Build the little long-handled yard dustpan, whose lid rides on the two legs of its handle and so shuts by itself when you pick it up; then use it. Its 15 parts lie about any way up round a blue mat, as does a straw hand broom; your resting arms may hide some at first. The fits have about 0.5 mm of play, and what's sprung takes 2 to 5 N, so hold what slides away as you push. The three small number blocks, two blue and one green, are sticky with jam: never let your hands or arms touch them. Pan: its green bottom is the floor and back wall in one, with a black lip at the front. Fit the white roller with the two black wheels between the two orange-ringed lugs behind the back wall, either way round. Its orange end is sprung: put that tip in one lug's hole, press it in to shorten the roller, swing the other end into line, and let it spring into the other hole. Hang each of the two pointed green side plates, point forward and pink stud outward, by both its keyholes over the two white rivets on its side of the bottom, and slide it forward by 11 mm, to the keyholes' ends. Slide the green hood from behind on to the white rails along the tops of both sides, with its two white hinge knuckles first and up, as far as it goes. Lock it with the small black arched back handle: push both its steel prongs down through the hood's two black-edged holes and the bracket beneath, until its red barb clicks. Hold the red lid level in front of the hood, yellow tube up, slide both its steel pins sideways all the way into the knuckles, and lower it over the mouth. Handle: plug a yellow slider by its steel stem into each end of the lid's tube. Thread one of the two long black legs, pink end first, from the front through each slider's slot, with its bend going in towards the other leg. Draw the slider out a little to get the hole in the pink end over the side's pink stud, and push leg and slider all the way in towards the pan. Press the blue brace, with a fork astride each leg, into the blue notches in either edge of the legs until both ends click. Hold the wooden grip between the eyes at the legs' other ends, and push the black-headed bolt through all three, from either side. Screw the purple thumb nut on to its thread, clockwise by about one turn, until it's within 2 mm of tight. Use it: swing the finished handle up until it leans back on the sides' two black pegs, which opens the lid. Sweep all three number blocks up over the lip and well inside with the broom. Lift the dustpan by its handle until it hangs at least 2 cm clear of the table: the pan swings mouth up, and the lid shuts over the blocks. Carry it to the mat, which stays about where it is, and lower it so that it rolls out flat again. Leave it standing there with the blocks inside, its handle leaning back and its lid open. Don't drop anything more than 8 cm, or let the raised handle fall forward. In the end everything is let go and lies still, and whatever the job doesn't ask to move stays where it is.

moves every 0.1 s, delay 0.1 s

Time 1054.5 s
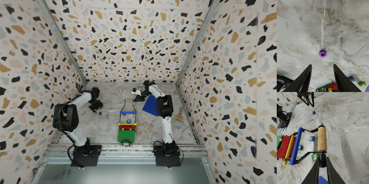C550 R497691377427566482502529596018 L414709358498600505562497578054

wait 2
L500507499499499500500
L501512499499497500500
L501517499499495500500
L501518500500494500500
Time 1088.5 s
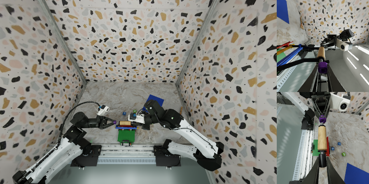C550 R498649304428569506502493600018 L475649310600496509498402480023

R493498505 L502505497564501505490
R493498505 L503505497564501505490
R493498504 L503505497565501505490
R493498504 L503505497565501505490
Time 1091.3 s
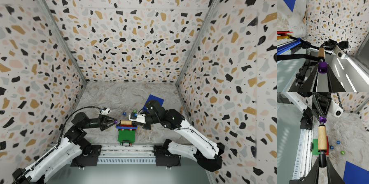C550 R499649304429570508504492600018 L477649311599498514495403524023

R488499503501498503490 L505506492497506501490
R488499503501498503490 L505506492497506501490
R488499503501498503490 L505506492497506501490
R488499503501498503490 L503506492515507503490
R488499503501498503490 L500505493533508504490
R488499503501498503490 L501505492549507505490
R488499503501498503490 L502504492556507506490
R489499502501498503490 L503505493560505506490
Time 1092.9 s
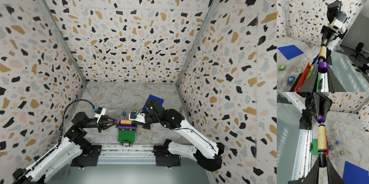C550 R499649305429570510505491599018 L476648313600494506503462408023

R489500500500497503490 L506504496464504500490
R489500500500497503490 L507504496456504500490
R488500500500497503490 L507504496452504500490
R488500500500497503490 L507505496450504499490
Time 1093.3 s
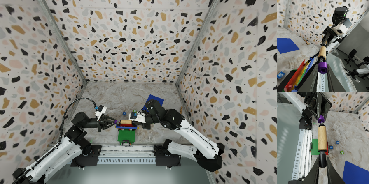C550 R499649305429570510505491599018 L477648313600494507502442418023

R488500501500497503490 L507505496449505499490
R487500500500497503490 L508506495449505499490
R487500500500497503490 L508506494449506499490
R487500500500496503490 L509507493449506499490
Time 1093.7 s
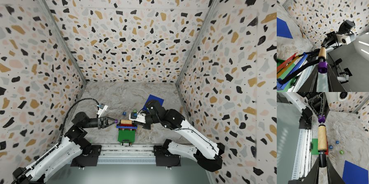C550 R499649305429570510505491599018 L477649313599495511500410456023

R486500501500496503490 L509507492450506499490
R486500500499496503490 L509507492450507499490
R485500501500496504490 L508507492450507499490
R486499500500496504490 L505503493464505499490
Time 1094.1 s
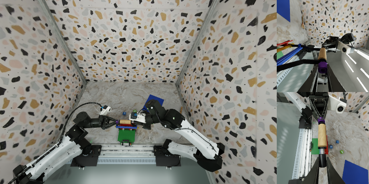C550 R499649305430570510505491599018 L479650311599498512498400501023

R485499500500496504490 L505503493477505500490
R486499500500496504490 L504502492487505500490
R488499501500497504490 L503501493493505500490
R488499501500497504490 L503501493495505500490
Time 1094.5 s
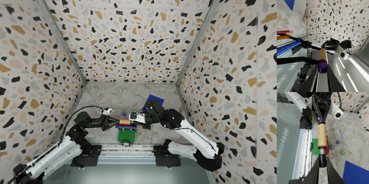C550 R499649305429570509504492600018 L479650310599499511497403522023

R488499501500497504490 L503501493497505500490
R488499501500497504490 L503501493497505500490
R488499501500497504490 L503501493498505500490
R488499501500497504490 L503501493498505500490
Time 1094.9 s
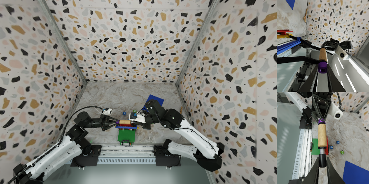C550 R499649305429570509504492600018 L479650310599499511497403525023

R488499501500497504490 L503501493498505500490
R488499501500497504490 L503501493499505500490
R488499501500497504490 L503501493499505500490
R488499501500497504490 L503501493499505501490
R488499501500497504490 L502500497519505501490
R488499501500497504490 L502499500539505502490
R488499501500497504490 L502498499556505503490
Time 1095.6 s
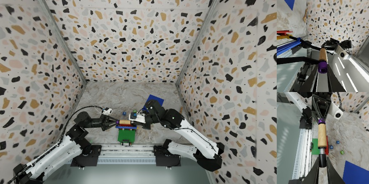C550 R499649305429570509505492600018 L479650310599499511497402518023

R488499501500497504490 L501498499566504504490
R487499500500497504490 L501498498571503504490
R487499500500497504490 L501498498573502504490
R488499500500497504490 L501498498574502504490
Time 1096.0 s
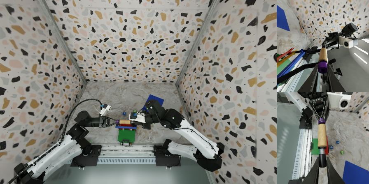C550 R499649305429570509505492600018 L479650312600496507499408460023

R488499500500497504490 L501498498575502504490
R488499500500497504490 L501498498575502504490
R488499500500497504490 L501498498575502504490
R488499500500497504490 L501498498575502504490
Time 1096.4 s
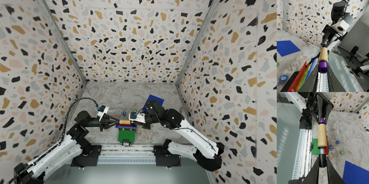C550 R499649305429570509505492600018 L479650314600495504501449414023

R488499500500497503490 L501498497575502504490
R489499500501497503490 L501498497575502504490
R489499500501497503490 L501498497574502504490
R490499500500497503490 L501498497574502504490
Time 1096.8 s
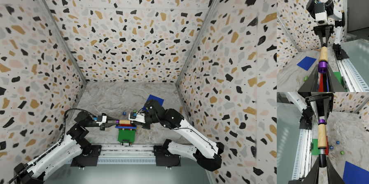C550 R498649305429570509504492600018 L479647315600496500502528404023

R490499500500498503490 L501498497574502504490
R490499500500498503490 L500499497574502504490
R490499500500498503490 L500499497574502504490
R490499500500498503490 L500499497574502504490
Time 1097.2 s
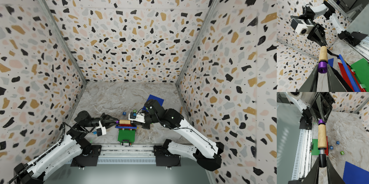C550 R498649305429570509504492600018 L479645314600499499500584447023

R491499500500498503490 L500499497574502504490
R491499500500498503490 L500499497553502503490
R491499500500498503490 L500499497532502502490
R491499500500498503490 L500499497515502501490
